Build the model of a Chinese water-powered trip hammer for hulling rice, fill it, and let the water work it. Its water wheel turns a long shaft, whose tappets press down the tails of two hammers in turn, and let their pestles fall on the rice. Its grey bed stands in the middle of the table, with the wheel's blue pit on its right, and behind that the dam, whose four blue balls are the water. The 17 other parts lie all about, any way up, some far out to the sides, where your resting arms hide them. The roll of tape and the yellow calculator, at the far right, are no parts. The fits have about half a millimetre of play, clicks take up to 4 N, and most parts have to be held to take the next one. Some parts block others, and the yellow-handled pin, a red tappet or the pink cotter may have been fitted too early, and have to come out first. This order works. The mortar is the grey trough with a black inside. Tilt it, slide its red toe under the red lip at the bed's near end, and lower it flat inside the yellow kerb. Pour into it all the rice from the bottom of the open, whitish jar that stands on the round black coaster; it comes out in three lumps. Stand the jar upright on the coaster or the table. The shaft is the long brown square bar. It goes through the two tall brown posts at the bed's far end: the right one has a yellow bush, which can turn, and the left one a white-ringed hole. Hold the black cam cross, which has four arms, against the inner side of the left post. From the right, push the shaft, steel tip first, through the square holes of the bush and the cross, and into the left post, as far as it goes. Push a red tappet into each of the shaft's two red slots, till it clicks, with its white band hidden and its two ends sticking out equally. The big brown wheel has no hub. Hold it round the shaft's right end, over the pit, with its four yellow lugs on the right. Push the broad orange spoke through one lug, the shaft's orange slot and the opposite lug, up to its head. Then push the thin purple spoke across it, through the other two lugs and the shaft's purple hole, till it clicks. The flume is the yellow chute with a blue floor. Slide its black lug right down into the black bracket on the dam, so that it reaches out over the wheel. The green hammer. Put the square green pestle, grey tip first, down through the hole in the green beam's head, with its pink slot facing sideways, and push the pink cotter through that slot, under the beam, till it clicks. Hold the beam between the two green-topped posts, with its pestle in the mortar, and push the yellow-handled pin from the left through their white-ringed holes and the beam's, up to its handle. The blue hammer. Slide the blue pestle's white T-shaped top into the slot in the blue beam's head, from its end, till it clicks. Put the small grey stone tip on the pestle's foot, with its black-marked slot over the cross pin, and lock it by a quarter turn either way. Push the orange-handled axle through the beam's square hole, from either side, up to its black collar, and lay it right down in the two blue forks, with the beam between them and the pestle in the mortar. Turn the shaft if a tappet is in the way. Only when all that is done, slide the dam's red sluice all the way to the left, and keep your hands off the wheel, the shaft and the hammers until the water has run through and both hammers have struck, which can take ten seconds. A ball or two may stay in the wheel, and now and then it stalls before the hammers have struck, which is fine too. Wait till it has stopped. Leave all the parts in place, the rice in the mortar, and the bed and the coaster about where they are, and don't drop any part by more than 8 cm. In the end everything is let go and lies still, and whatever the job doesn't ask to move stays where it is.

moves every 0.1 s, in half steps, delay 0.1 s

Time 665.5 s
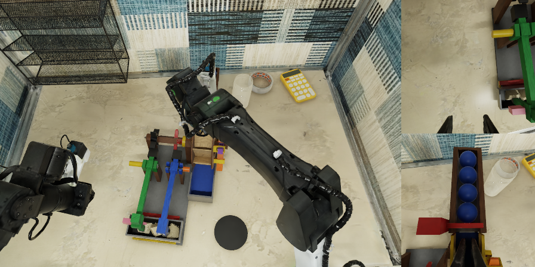C561 R505655361513571569599496486012 L428663299507594533598500479036

R464428510543498510520
R461434507536494513526
R456438505530492517525
R452444503529490519525
